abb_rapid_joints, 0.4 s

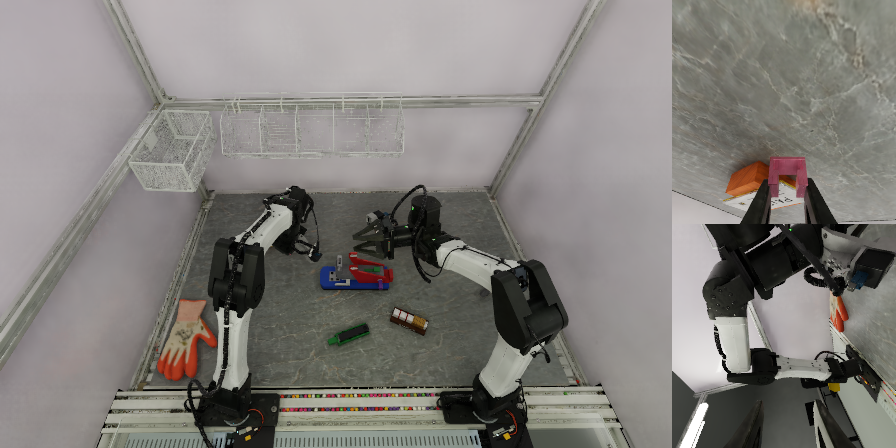R joints 21 103 67 19 -75 88, 342 -1 236, -11 99 -7, -24 -10 -97, 37. L joints -16 125 104 -61 -12 107, 449 212 62, 19 16 -97, -84 53 -7, 23. Camera -118 54 881, 63 0 -78, -1 -100 -1
T_ROB_R: MoveAbsJ [20.8,103.3,66.7,19.4,-74.7,87.6], vmax, fine, tool0;
T_ROB_R: g_MoveTo 37.1;
T_ROB_L: MoveAbsJ [-15.7,124.6,104.1,-60.6,-11.8,106.8], vmax, fine, tool0;
T_ROB_L: g_MoveTo 23.1;

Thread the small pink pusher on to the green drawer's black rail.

T_ROB_R: g_MoveTo 37.8;
T_ROB_L: MoveAbsJ [-16.9,106.1,92.0,-52.0,-5.1,101.7], vmax, fine, tool0;
T_ROB_L: g_MoveTo 0.0;
